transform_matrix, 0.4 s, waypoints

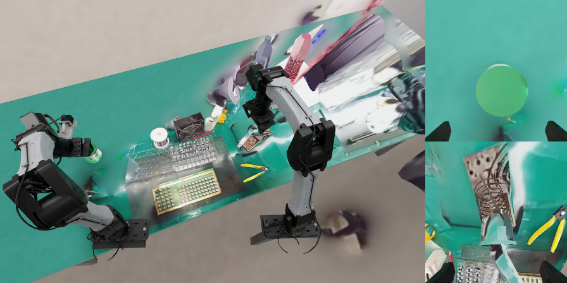R 365 -198 151, -2 0 -100, -90 -44 2, 82. L 280 481 111, 33 3 -94, 6 -100 -1, 90. Camera -110 -3 895, 47 -3 -88, -3 -100 2
right matrix: 0.439 -0.898 -0.019 0.365 -0.899 -0.439 -0.002 -0.198 -0.006 0.018 -1.000 0.151; gripper: 0.082
left matrix: 0.941 0.059 0.333 0.280 0.053 -0.998 0.029 0.481 0.334 -0.010 -0.943 0.111; gripper: 0.090

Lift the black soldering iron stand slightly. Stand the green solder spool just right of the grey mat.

right matrix: 0.444 -0.896 -0.004 0.366 -0.896 -0.444 0.006 -0.202 -0.007 0.001 -1.000 0.089; gripper: 0.081
left matrix: 0.941 0.052 0.335 0.301 0.048 -0.999 0.019 0.478 0.336 -0.001 -0.942 0.056
